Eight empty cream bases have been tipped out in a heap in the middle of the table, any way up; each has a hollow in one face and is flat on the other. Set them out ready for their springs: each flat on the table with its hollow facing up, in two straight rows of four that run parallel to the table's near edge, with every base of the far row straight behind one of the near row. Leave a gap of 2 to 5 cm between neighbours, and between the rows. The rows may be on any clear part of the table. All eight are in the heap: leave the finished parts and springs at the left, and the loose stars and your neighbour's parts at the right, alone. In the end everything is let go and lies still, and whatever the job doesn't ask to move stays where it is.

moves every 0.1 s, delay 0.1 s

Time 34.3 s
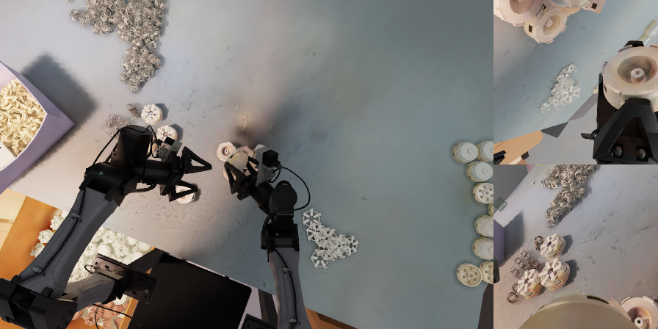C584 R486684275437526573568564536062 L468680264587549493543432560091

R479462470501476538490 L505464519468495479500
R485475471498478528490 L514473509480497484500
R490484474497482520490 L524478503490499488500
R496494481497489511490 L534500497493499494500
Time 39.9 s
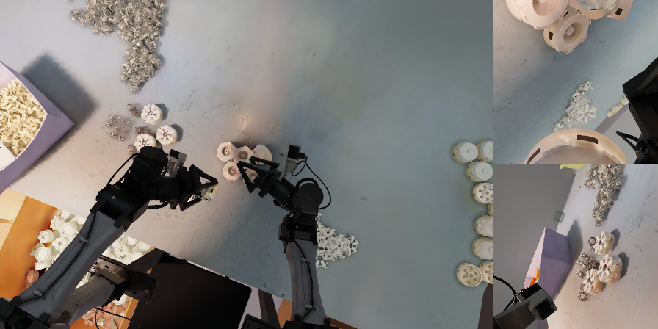C584 R495681276426518565539590520082 L471688255576565504555433550063

R533540509471511481500 L448536464535521538490
R532541498469508480500 L444534467534523540490
R530540490468505479500 L440531470533524542490
R528536479467501479500 L438528474532525543490
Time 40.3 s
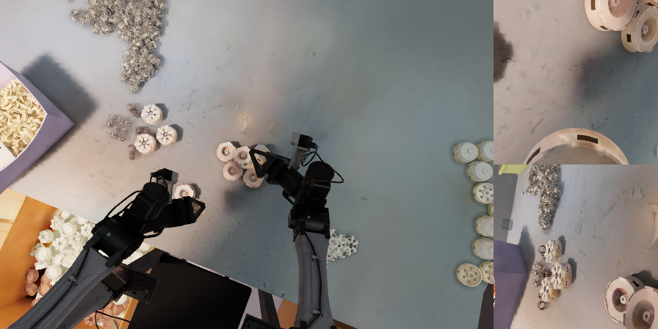C584 R504686282438544565555583496080 L459696243553583518583445512063

R528533470466499480500 L435526476531525543490
R526528461466496481500 L441523480527523539490
R525524456465494482500 L448519484524522535490
R522517461470493484500 L468516493520516523490
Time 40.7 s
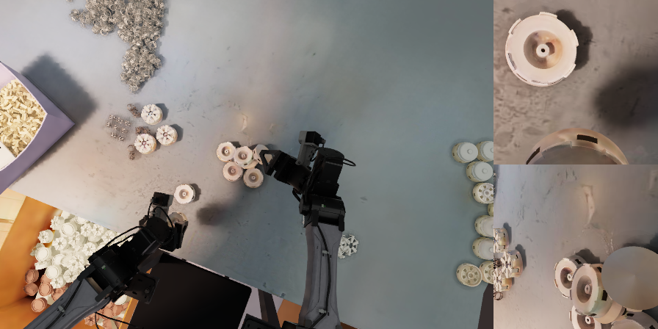C584 R513691279448569551570568478080 L446702233529589534595478476063

R519512467475493485500 L484515500517511513490
R507518481483495489500 L494527503511506507490
R495524495489496493500 L501536505507503503490
R491528500492499496500 L499536503503501502490
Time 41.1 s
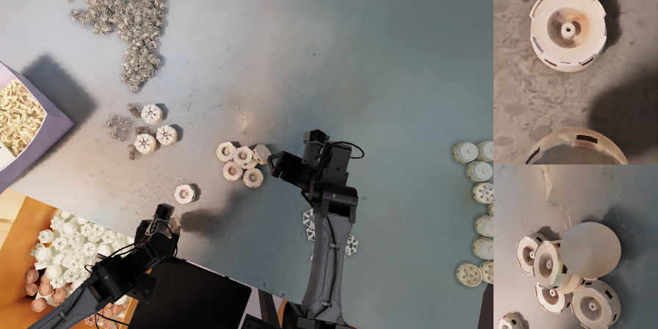C584 R518692275456582537579555473080 L441710231521588542592496462063

R491527504494501499500 L497532501501501503490
R491517502496501499500 L496518501501500502490
R493511502497501499500 L495511501501499502490
R497508504499501499500 L498506501501499501490
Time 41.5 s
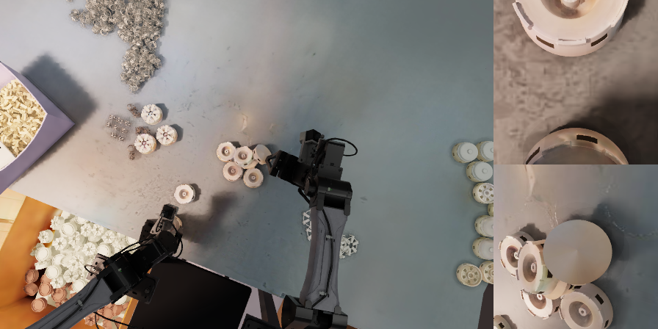C584 R517697275456584533580553472080 L440719230519589541592498461063

R500505508501502499500 L499505500500499500490
R499505507 L499505500
R499506506 L498504499
R499506504 L497504499
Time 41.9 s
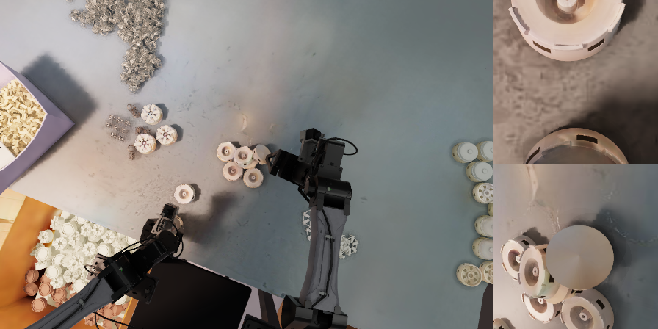C584 R517696276457583535580553473080 L440719230519589541592498461063

R498507502 L497504498
R498507502 L497504498
R498507502 L497504498
R498507502 L497504498
R498507501 L497504498
R498507502 L497504499
R498507501 L498503499
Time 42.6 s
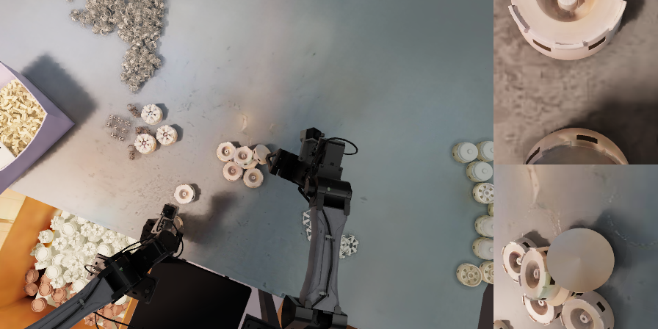C584 R517696277457583535580553473080 L440720230519589541592498461063

R498507501 L499502500
R498507501
R498507501
R498507501
R498507501
R498507501
R498507501
R498507501
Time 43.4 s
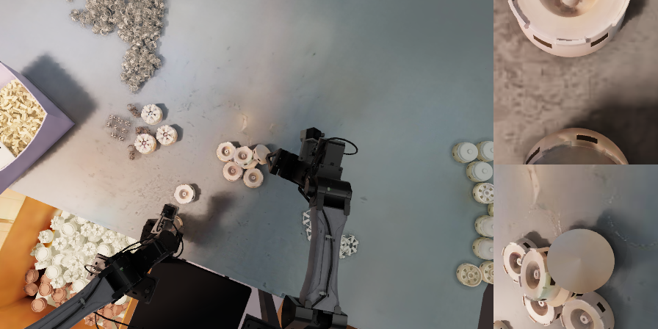C584 R517696277457583536580553473080 L440720230519589541592498462063

R498507501 L499500500500500500521
R498507501 L499500500500500500521
R498507501 L499500500500500500514
R498507501
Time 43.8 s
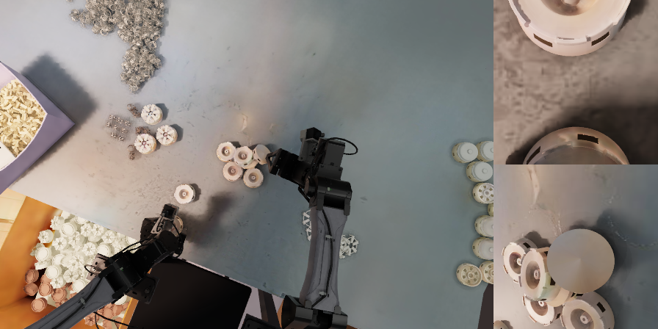C584 R517696277457583536580553473080 L440721230519589541592498462082

R498506501
R498504501
R498501501 L495491493497501502500
L491482486494501503500
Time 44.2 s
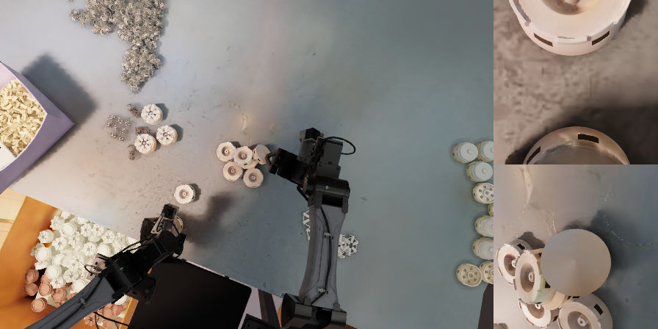C584 R517698277457584534580553471080 L440721230519590541592498462082

L503468485490510502500
L518457488487518500500
L543456505484529496500
L559461518483536493500
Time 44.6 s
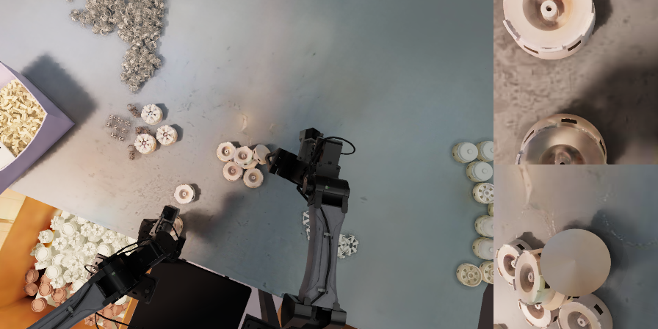C584 R517698277458584534580553471080 L443710229523591535589495454082

L566470532483539490500
L568475536484540486500
L564476543487539481500
L562477548489538478500
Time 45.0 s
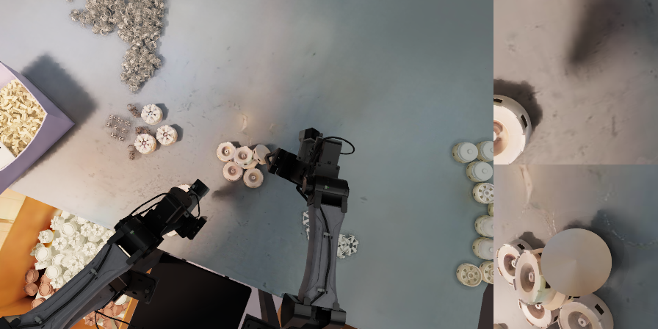C584 R517698277457584534580552471080 L463702245537592514571481432082

L555485552492536476500
L550489554494534474500
L539495551497528476500
L531497549500523477500
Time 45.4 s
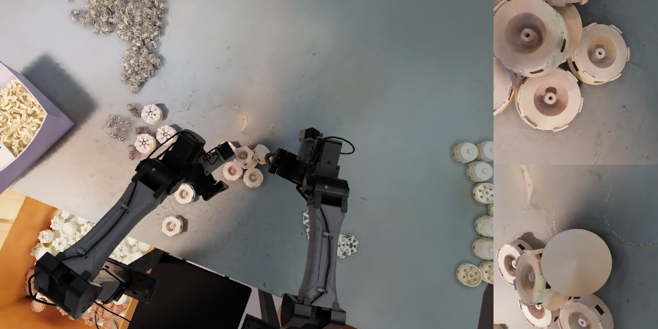C584 R517698277458584534580553471080 L480700269556583498544468416082

L530503536502516481500
L533507528504512484500
L533523511501506491500
L532534505499502496500
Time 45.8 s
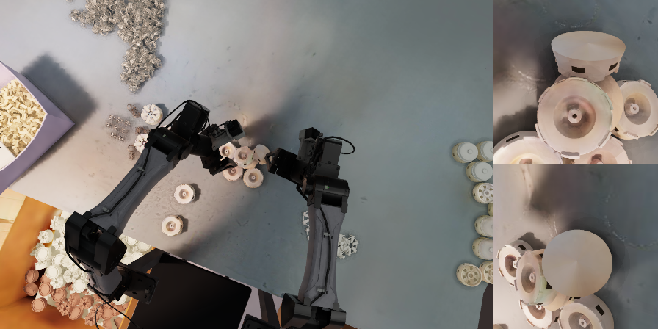C584 R517698277458584535580553471080 L487704283566575493530466411082

L531534495497501498500
L528532490496502499500
L518521493496501499500
L510513496497501499500
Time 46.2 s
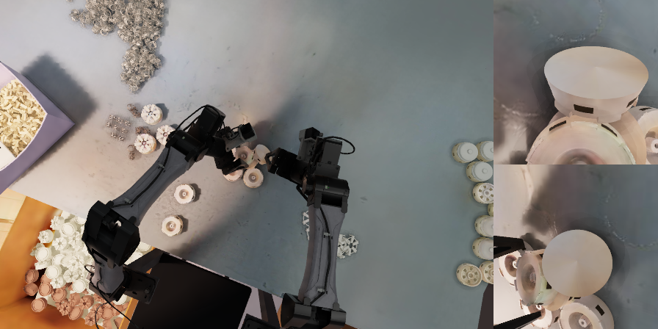C584 R517698277458584535580553471080 L495713282566575492528466410082

L504505499499501499500
L501500501501501499500
hold
L501501499
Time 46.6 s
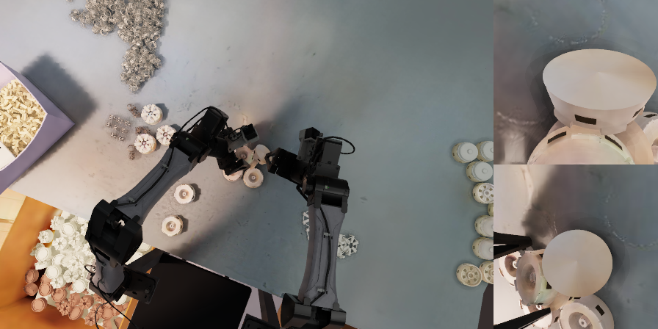C584 R517698277458584535580553471080 L496715282566575493528466410082

L502500498
L502500497
L502500497498502498500
L502500497498502498500
L502500497498502498500
L502500497498502498500
L502500497498502498500
L502500497498502498500
L502500497498502498500
L502500497
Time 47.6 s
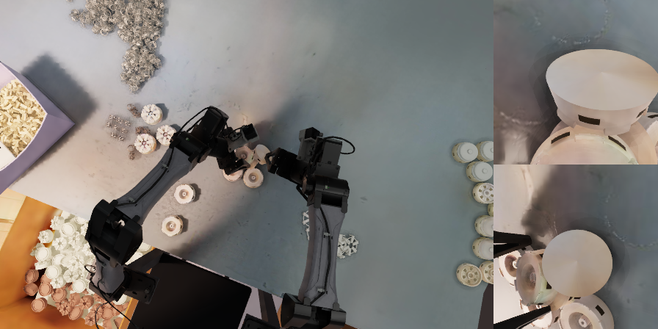C584 R517698277458584535580553471080 L496715283566575493528467410082

L502500497
L501501498
hold
hold
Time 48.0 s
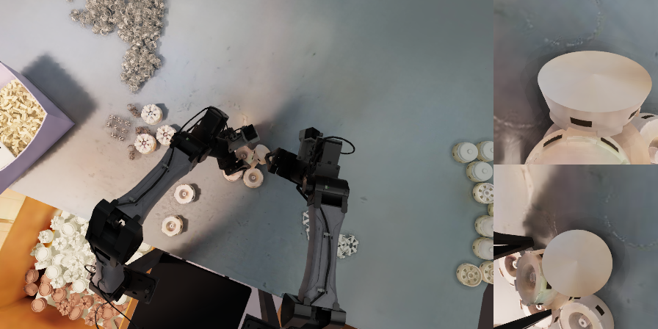C584 R517698277458584535580553471080 L496715282567574491527466410082

hold
L500500500500500500470
L500500500500500501470
L500500500500500500484
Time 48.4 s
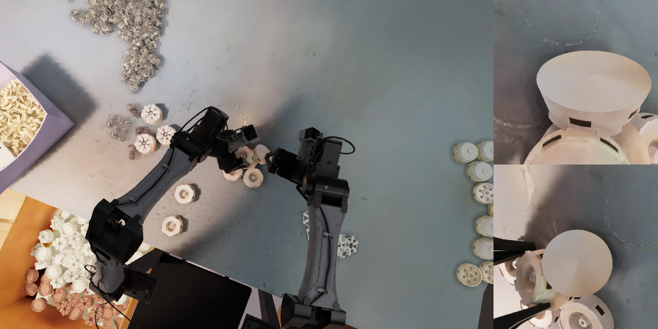C584 R517698277458584535580553471080 L497715282567574491526465410065

L500500500500500500491
L499500501500500501491
L500500500500500501491
L495480500
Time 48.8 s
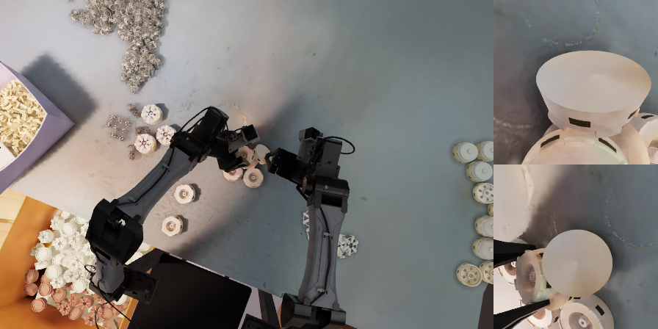C584 R517698277458584535580553471080 L497715282567574491526465410062

L490462500
L489452493503499503490
L489447486505499504490
L487446471511497504490
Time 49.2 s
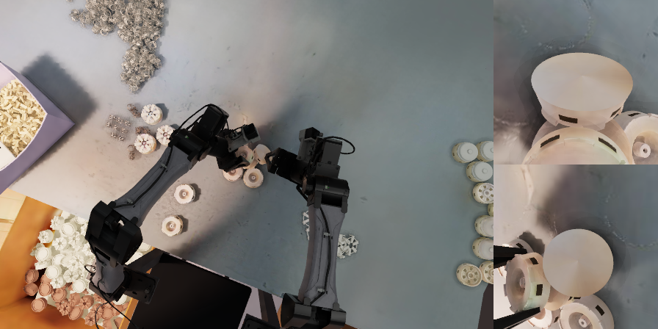C584 R517698277458584535580553471080 L496710281565575490526465410062

L486448460517495504490
L481462440518495506490
L480470435519494505490
L470481437518493504490
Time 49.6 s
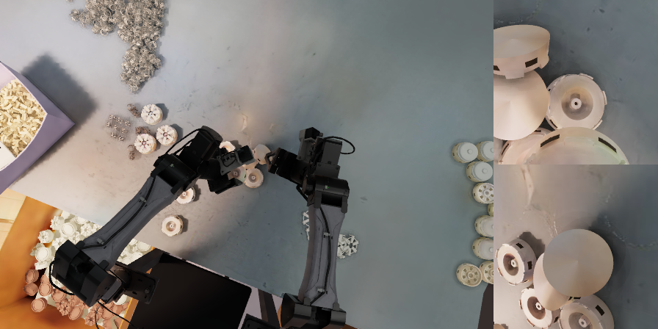C584 R517698277458584535580553471080 L490699263561579496527474407062

L463488441518491503490
R499489502506495495500 L459495446518491502490
R499478505512491489500 L458501448518491501490
R488477508519481480500 L464504459517492498490
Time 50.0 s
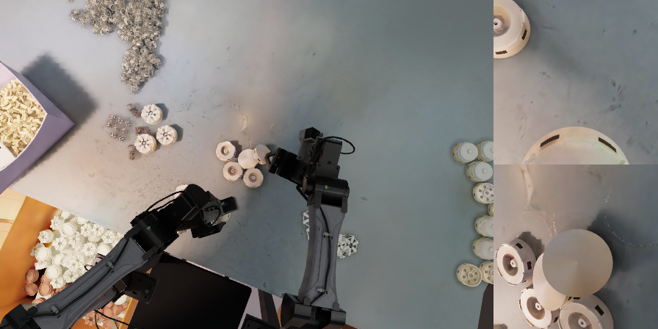C584 R517698277458584535581552472080 L477699236555583504528487405062

R476475510524473473500 L469505468515493495490
R463472506527466469500 L484508485514493492490
R457470504529463467500 L496512496512494491490
R456469502529463468500 L503523505509495493490
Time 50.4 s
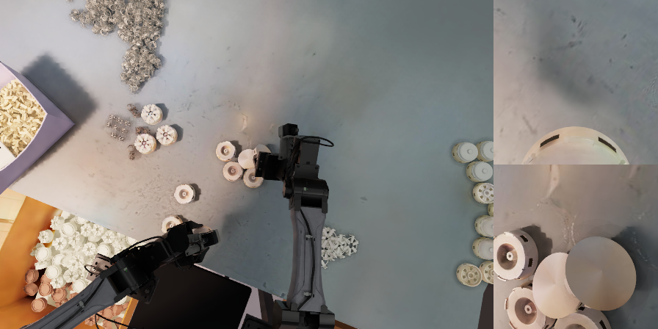C584 R507698278467586538594535501080 L467705221555583511527495404062

R458469502529464469500 L504532509507495495490
R463474503527469474500 L502529509505495498490
R467479504524474479500 L499523508504495500490
R477501507516482487500 L501507508504495498490
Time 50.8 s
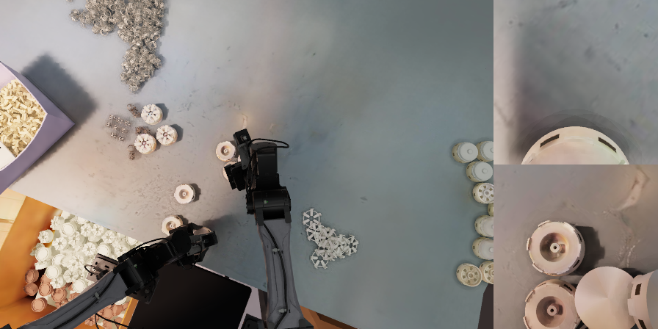C584 R490696276473585545591508540080 L465717219553584511528495404062

R484521510508489492500 L501501507504496497490
R494519508504495495500 L502496507505496496490
R499518505501497497500 L503493508505496496490
R501515500499499498500 L500499505504497498490
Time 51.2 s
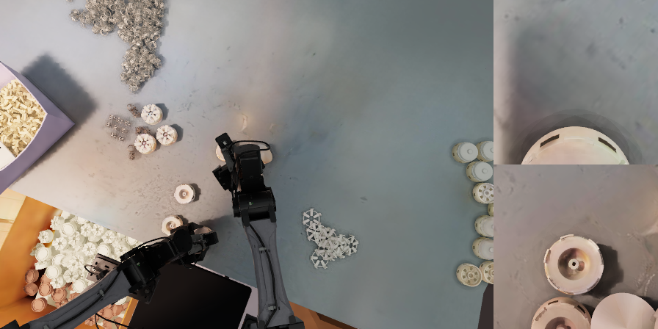C584 R484700277473584547587499550080 L465719219553584511528495404062

R501510498499500500500 L497504503503497500490
R501507498 L497504503503497500490
R501507498 L497503503503497500490
R502507498 L499501504503497499490
